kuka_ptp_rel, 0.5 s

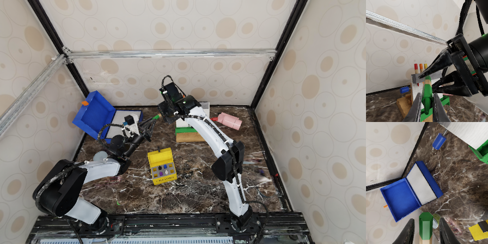R joints 38 121 132 -59 -1 88, 430 34 289, 52 43 -74, -55 -49 -68, 34. L joints -26 90 35 68 11 -18, 381 82 293, 77 -59 23, -64 -73 25, 15. Camera -127 -55 897, 64 -1 -77, -1 -100 0

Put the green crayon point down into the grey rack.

R: PTP_REL {A1 0.07, A2 -0.33, A3 -0.78, A4 0.63, A5 0.19, A6 -0.08}
R: GRIP(24.2)
L: GRIP(0.0)
